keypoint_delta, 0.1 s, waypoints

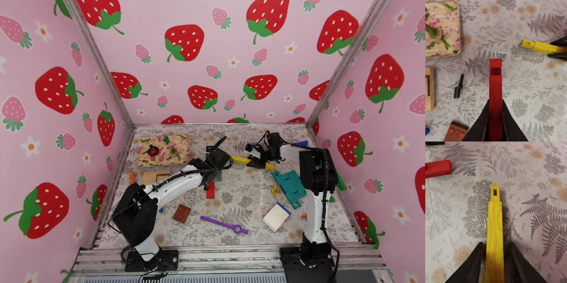R 202 877 568, -67 72 19, 27 -1 96, 44. L -10 762 431, 3 86 52, 100 -2 -3, 16. Camera 893, 0 78 63, 100 0 0

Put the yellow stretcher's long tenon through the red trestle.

R501500499510498544487499459 L501501500481502498514501497
